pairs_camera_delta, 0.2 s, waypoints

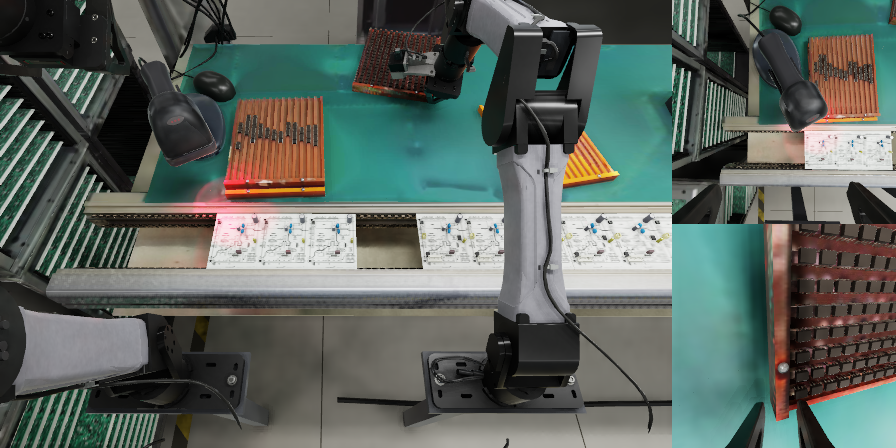R 211 -283 808, -6 20 98, 21 -96 21, 25. L -276 -170 393, -1 4 100, 100 0 1, 92. Camera 569, 0 -52 -85

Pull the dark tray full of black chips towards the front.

R: position x=+1 y=+1 z=+3 rotation rx=+0.1 ry=+0.0 rz=+0.0 grip=+1 | L: position x=+0 y=+0 z=+0
